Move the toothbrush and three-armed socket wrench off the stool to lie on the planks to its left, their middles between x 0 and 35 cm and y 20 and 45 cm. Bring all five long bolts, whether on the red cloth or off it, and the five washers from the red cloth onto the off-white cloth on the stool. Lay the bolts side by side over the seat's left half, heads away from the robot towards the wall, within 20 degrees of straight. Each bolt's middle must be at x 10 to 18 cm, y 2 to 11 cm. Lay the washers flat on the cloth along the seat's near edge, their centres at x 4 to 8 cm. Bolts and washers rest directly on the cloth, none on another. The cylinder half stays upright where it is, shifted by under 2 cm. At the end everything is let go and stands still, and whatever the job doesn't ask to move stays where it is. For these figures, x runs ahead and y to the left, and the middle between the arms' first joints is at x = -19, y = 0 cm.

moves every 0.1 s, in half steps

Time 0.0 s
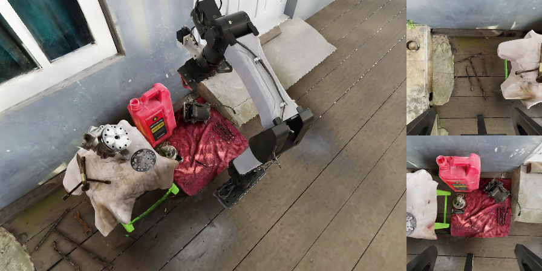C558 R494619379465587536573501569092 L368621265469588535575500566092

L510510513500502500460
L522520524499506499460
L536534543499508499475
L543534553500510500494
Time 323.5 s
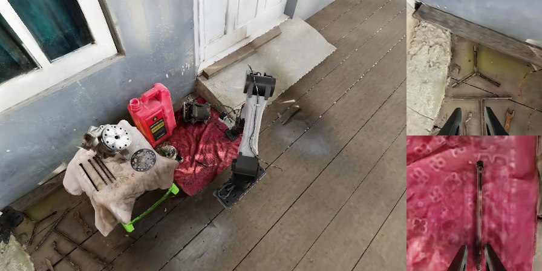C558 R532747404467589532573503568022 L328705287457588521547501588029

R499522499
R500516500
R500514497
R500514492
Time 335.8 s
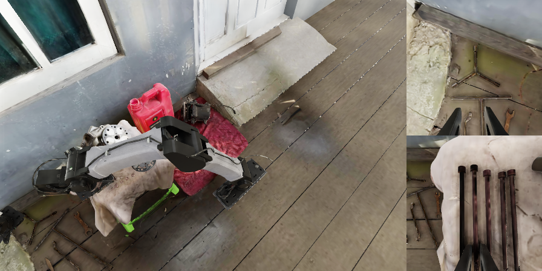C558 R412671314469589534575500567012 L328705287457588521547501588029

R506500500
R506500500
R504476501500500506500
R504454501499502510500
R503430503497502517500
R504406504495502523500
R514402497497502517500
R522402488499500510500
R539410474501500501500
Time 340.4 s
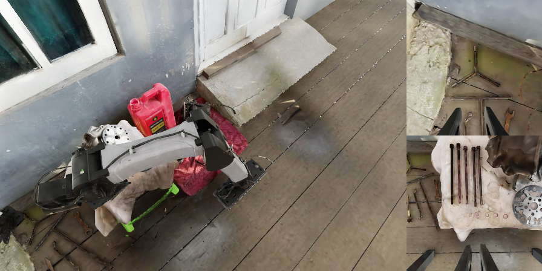C558 R432650303472589535575498566012 L328705287457588521547501588029

R511478500
R510478498
R510480498
R510480498
R510480498
R510480498
R510480498
R508480500
R510480498
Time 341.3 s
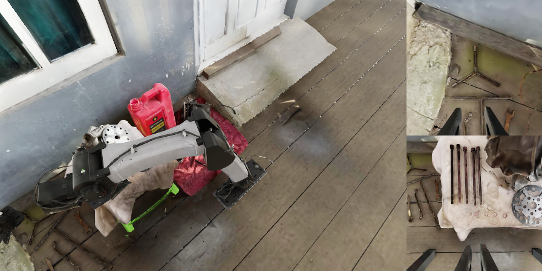C558 R433649303471589535575499566012 L328705287457588521547501588029

R508484500
R506488500
R506492500
R506492500
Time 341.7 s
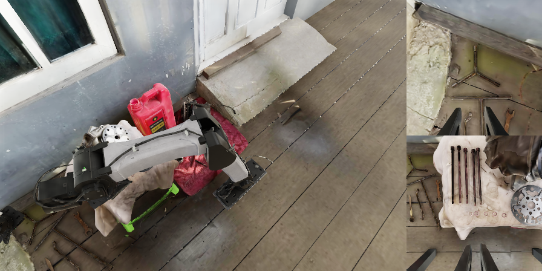C558 R433648303470589534575499566012 L328705287457588521547501588029

R506492500
R506492500
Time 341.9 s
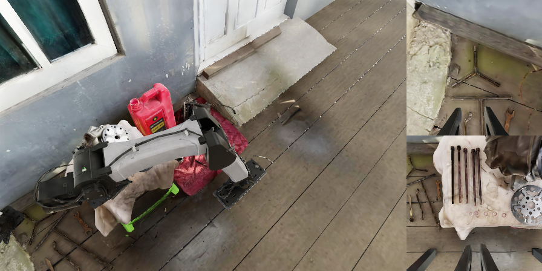C558 R433648303470589534575499566012 L328705287457588521547501588029

done
